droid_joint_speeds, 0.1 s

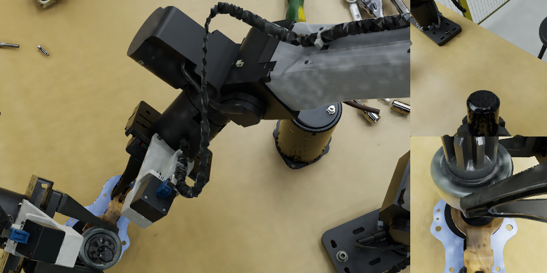R joints 42 84 39 -14 -43 -84, 153 -16 77, -17 76 -63, 71 54 45, 16. L joints -40 90 44 -36 64 97, 98 32 99, -53 -73 -43, -72 66 -24, 44. Camera -74 -15 758, 35 -15 -93, -39 -92 0

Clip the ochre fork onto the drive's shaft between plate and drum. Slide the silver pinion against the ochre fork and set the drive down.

[0.11, 0.01, -0.04, 0.12, 0.05, 0.11, 1.00, -0.02, 0.03, 0.04, -0.02, -0.02, -0.03, 1.00]
